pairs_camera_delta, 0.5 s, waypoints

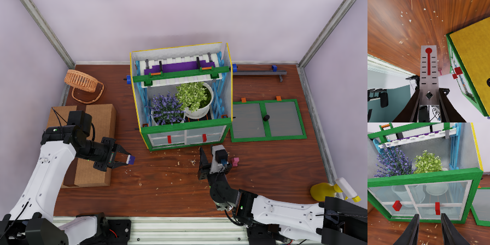R 78 91 742, -24 -81 54, 97 -14 22, 34. L -195 123 742, 64 31 70, 24 -95 20, 30. Camera 875, -1 -42 -91

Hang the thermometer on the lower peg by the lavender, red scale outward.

R: position x=-56 y=+22 z=+30 rotation rx=+1.1 ry=+6.7 rz=-0.8 | L: position x=-9 y=-37 z=+1 rotation rx=-5.8 ry=-2.9 rz=-12.2 grip=-30
